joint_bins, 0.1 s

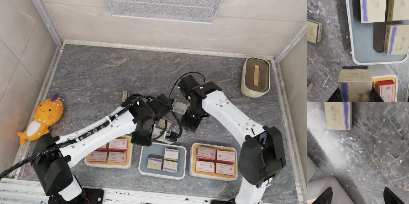R joints 32 112 91 -68 1 -34, 317 -112 92, 0 -1 -100, 91 -42 0, 73. L joints -48 98 85 -73 0 50, 216 63 147, 3 -5 -100, -99 11 -4, 35. Camera -25 29 917, 45 2 -89, 9 -100 2

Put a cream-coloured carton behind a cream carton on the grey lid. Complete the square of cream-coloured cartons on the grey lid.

128 126 125 128 128 127 198 122 132 127 132 128 123 53
